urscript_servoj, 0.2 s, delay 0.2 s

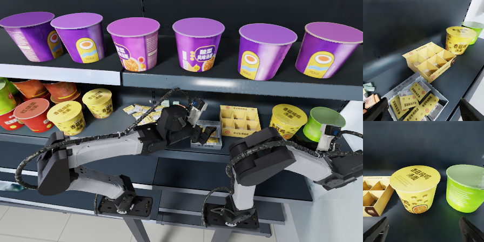R joints -77 80 48 -7 -75 -36, 225 -465 116, 99 1 -16, 0 -100 -2, 93. L joints -55 60 42 1 -11 -3, 239 -80 146, 70 -65 -29, -68 -73 0, 93. Camera -277 -49 657, 71 8 -70, 11 -99 0
servoj([-1.3497, 1.3937, 0.8391, -0.1143, -1.3012, -0.6254]) # right
rq_move(1) # right
servoj([-0.9528, 1.0505, 0.7353, 0.0173, -0.1913, -0.0574]) # left
rq_move(1) # left

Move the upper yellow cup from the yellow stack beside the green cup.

halt
